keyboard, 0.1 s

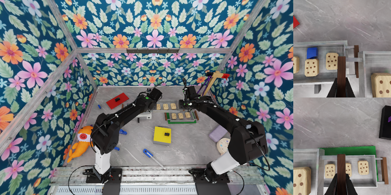R 268 654 459, 0 85 53, 100 0 0, 12. L 16 653 456, 0 83 55, 100 0 0, 12. Camera 804, 0 77 63, 100 0 0

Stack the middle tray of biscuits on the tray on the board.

R> d14 s2 x4 L> d14 f1 s1 x4
